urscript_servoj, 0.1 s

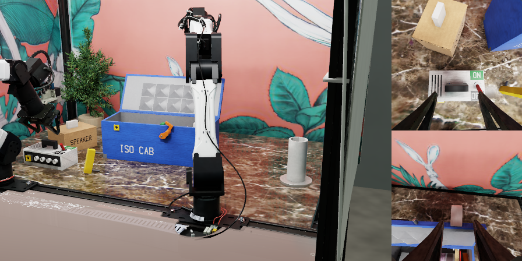R joints 23 119 131 -49 13 10, 542 -118 279, 77 8 -63, 11 -99 1, 51. L joints -8 41 35 -52 0 -2, 197 291 113, 51 -3 -86, -5 -100 0, 74. Camera -973 -642 518, 90 34 -27, 35 -94 0
servoj([0.3949, 2.0784, 2.2937, -0.8484, 0.2289, 0.1814]) # right
rq_move(115) # right
servoj([-0.1445, 0.7187, 0.6137, -0.9125, -0.0076, -0.0394]) # left
rq_move(53) # left

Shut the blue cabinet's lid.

servoj([0.3949, 2.0784, 2.2937, -0.8474, 0.2289, 0.1814]) # right
rq_move(113) # right
servoj([-0.1394, 0.7139, 0.6059, -0.9449, -0.0070, -0.0418]) # left
rq_move(50) # left
